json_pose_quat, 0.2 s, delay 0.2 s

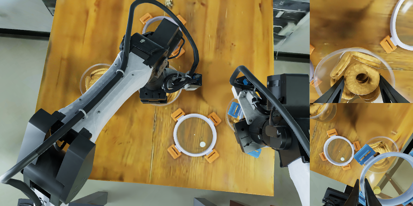R 260 -202 143, 20 9 -98, 41 -91 0, 8. L 366 1 53, 0 -17 -99, -100 -2 0, 62. Camera 155 2 782, 23 1 -97, 7 -100 1
{"right": {"position": [0.260, -0.202, 0.143], "rotation": [0.022, -0.972, -0.211, -0.106], "gripper": 0.008}, "left": {"position": [0.366, 0.001, 0.053], "rotation": [0.061, 0.711, -0.698, 0.059], "gripper": 0.062}}

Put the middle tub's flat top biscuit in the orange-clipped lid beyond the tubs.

{"right": {"rotation": [0.021, -0.972, -0.210, -0.107], "gripper": 0.000}, "left": {"rotation": [0.061, 0.711, -0.698, 0.058], "gripper": 0.059}}
